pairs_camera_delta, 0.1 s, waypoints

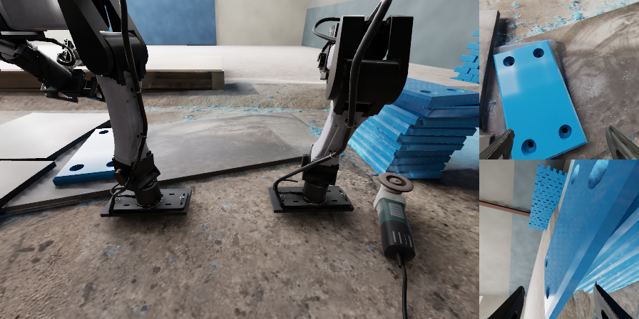R 428 -275 643, 93 -2 36, -8 96 25, 68. L -450 -182 598, 9 25 96, 99 3 -10, 91. Camera 419, 1 -84 -54

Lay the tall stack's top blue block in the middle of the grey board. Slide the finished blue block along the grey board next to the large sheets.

R: position x=+5 y=+12 z=+48 rotation rx=+12.4 ry=+7.8 rz=+0.5 grip=+1 | L: position x=+2 y=-1 z=+3 rotation rx=+1.1 ry=+1.8 rz=+3.5 grip=+1
